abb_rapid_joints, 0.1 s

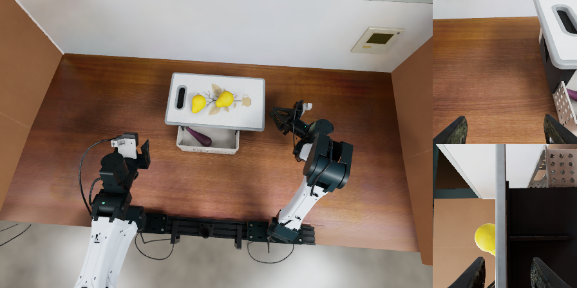R joints -19 124 49 78 -76 94, 434 -224 146, 54 84 0, -2 2 -100, 35. L joints -1 28 22 -19 -1 0, 256 251 196, 90 1 -44, 1 -100 0, 56. Camera 6 -33 945, 33 2 -94, 7 -100 0
T_ROB_R: MoveAbsJ [-19.3,123.6,48.7,77.6,-76.1,93.9], vmax, fine, tool0;
T_ROB_R: g_MoveTo 35.5;
T_ROB_L: MoveAbsJ [-0.6,27.6,21.8,-19.4,-1.0,0.0], vmax, fine, tool0;
T_ROB_L: g_MoveTo 56.2;

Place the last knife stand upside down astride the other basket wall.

T_ROB_R: MoveAbsJ [-20.0,121.2,47.7,75.9,-76.4,93.1], vmax, fine, tool0;
T_ROB_R: g_MoveTo 34.9;
T_ROB_L: g_MoveTo 56.5;
